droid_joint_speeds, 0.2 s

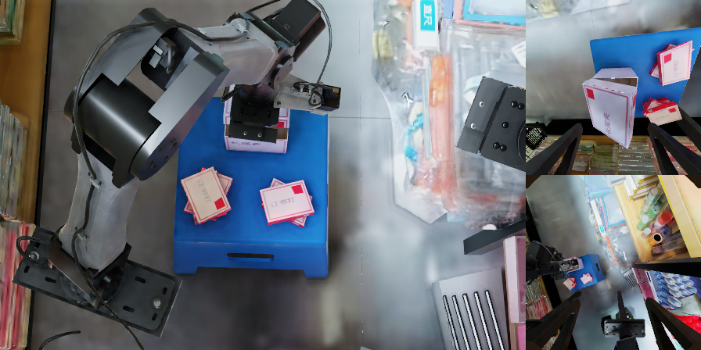R joints 15 78 100 -85 7 14, 277 -175 783, 46 0 -89, -1 -100 0, 92. L joints -20 118 63 -31 -2 56, 326 123 416, 6 3 -100, -97 -24 -7, 91. Camera -9 0 1459, 22 7 -97, 34 -94 1

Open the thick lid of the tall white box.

[0.00, 0.00, 0.00, 0.00, 0.00, 0.00, 0.00, -0.01, -0.04, -0.02, 0.01, -0.02, -0.02, 0.00]
